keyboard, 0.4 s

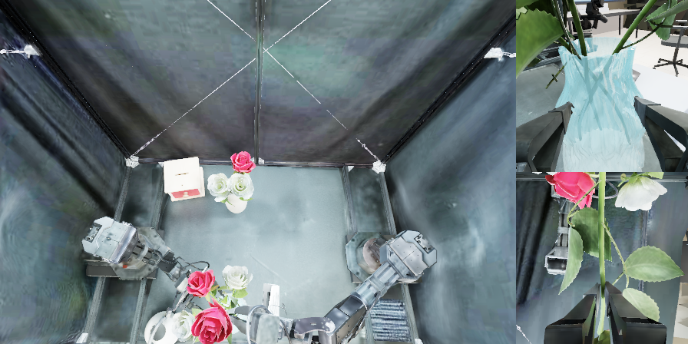R -49 694 -21, -92 37 15, -13 8 -99, 2. L -120 1004 -6, 80 2 -61, -61 1 -80, 61. Camera 1149, 2 90 44, 100 -2 0

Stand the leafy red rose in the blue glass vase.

R> a20 r8 s16 i2 q2 j4 x2
